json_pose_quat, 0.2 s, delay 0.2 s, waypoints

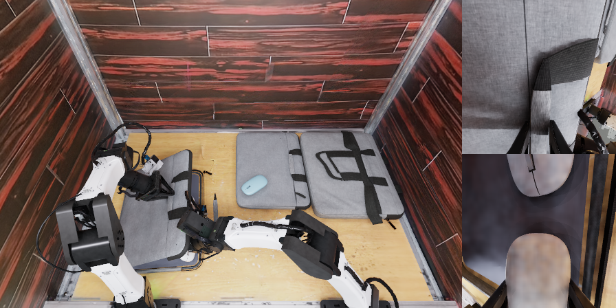R 195 200 31, 18 51 -84, 5 -86 -51, 57. L 319 265 151, 10 -64 -76, 5 -76 65, 18. Camera -124 50 905, 63 1 -78, 1 -100 -1
{"right": {"position": [0.195, 0.200, 0.031], "rotation": [0.265, -0.960, -0.001, -0.094], "gripper": 0.057}, "left": {"position": [0.319, 0.265, 0.151], "rotation": [0.345, 0.937, 0.040, 0.039], "gripper": 0.018}}

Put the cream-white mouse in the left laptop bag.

{"right": {"position": [0.206, 0.206, 0.035], "rotation": [0.274, -0.955, 0.012, -0.109], "gripper": 0.048}, "left": {"position": [0.318, 0.264, 0.151], "rotation": [0.346, 0.937, 0.040, 0.038], "gripper": 0.000}}
